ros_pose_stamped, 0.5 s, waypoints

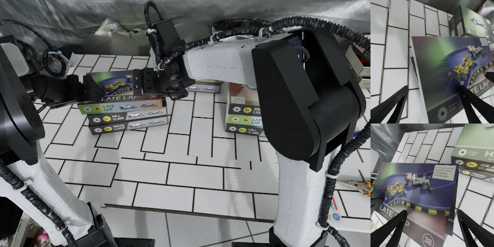R 401 124 116, 46 48 -75, 35 -87 -34, 94. L 375 306 112, 57 -36 -74, -11 -93 36, 94. Camera -90 7 558, 64 3 -77, 4 -100 -1
right_pose: {position: {x: 0.4010, y: 0.1242, z: 0.1159}, orientation: {x: -0.928, y: -0.121, z: -0.275, w: 0.221}}
right_gripper: {position: 0.0940}
left_pose: {position: {x: 0.3752, y: 0.3055, z: 0.1119}, orientation: {x: 0.934, y: 0.001, z: 0.303, w: 0.192}}
left_gripper: {position: 0.0940}

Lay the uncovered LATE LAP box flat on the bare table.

right_pose: {position: {x: 0.3897, y: 0.1588, z: 0.1159}, orientation: {x: -0.918, y: -0.138, z: -0.272, w: 0.254}}
left_pose: {position: {x: 0.3765, y: 0.2706, z: 0.1119}, orientation: {x: 0.930, y: -0.010, z: 0.290, w: 0.224}}
